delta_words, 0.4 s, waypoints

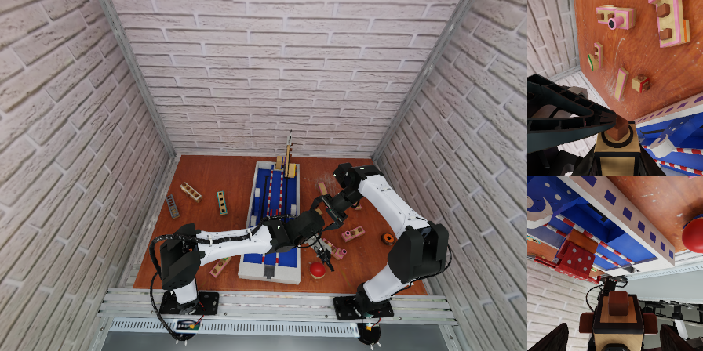R 196 690 352, -61 76 -22, 56 22 -80, 74. L 187 696 346, 57 61 56, -61 76 -21, 31. Camera 890, 1 78 63, 100 -1 0

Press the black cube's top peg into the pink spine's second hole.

R right 39 down 15 away 36 tipaway 13 ccw 10 tipright 8 open 1 L up 1 tipnear 1 close 31
